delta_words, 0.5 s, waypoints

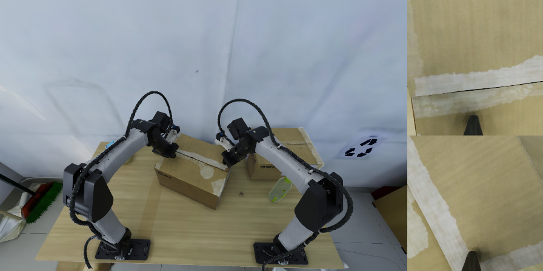R 111 629 417, -35 92 17, 78 19 60, 0. L -123 632 452, 33 92 20, 87 -21 -44, 0. Camera 810, 2 74 68, 100 -2 0

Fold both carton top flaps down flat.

R right 2 down 9 near 7 tipnear 2 tipright 1 L left 4 down 7 away 3 ccw 1 tipleft 1
